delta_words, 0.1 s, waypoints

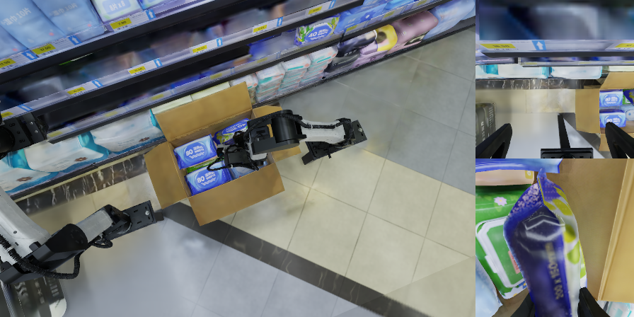R 2 1114 297, -28 68 68, -20 -73 65, 35. L -530 650 182, -14 89 42, 93 -2 36, 94. Camera 1251, 0 98 18, 100 0 0

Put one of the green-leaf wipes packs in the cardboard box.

R right 6 down 8 away 8 tipnear 1 cw 3 tipleft 1 close 10 L right 0
